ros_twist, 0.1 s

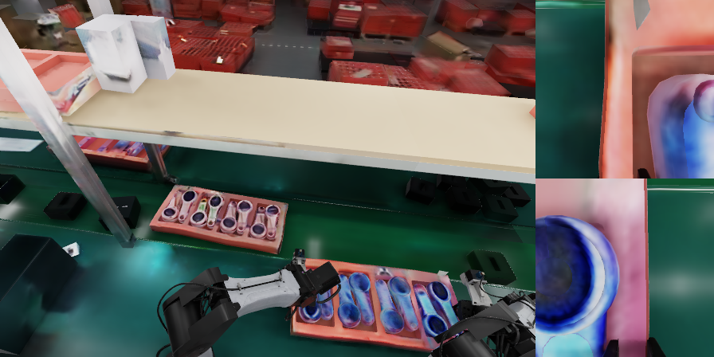R 212 -496 79, 45 0 -89, -2 -100 -1, 18. L 224 -14 65, 40 -1 -92, -2 -100 0, 18. Camera -96 68 871, 70 4 -71, 9 -99 3

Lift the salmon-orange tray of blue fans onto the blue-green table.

right_twist: {linear: {x: 0.008, y: 0.003, z: -0.047}, angular: {x: 0.00, y: 0.00, z: 0.00}}
right_gripper: {position: 0.000}
left_twist: {linear: {x: 0.007, y: 0.003, z: -0.050}, angular: {x: 0.00, y: 0.00, z: 0.00}}
left_gripper: {position: 0.000}
